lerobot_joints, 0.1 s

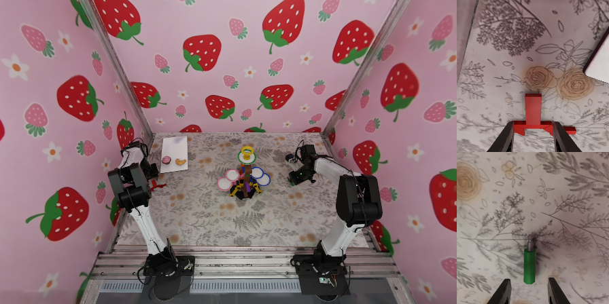R joints 2 104 69 -42 -6 -24, 376 -279 46, 23 11 -97, 44 -90 0, 37. L joints 23 125 99 -64 0 -5, 384 466 38, 0 0 -100, 47 -88 0, 40. Camera -118 62 886, 63 0 -78, -1 -100 -1
{"right_j1.pos": 2.2, "right_j2.pos": 104.0, "right_j3.pos": 69.3, "right_j4.pos": -41.5, "right_j5.pos": -5.7, "right_j6.pos": -24.0, "right_grip.pos": 39, "left_j1.pos": 22.9, "left_j2.pos": 124.8, "left_j3.pos": 98.7, "left_j4.pos": -63.7, "left_j5.pos": 0.3, "left_j6.pos": -5.2, "left_grip.pos": 42}

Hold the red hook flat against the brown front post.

{"right_j1.pos": 2.2, "right_j2.pos": 104.0, "right_j3.pos": 69.3, "right_j4.pos": -41.5, "right_j5.pos": -5.7, "right_j6.pos": -24.0, "right_grip.pos": 38, "left_j1.pos": 22.9, "left_j2.pos": 125.6, "left_j3.pos": 96.3, "left_j4.pos": -60.6, "left_j5.pos": 0.2, "left_j6.pos": -5.2, "left_grip.pos": 41}
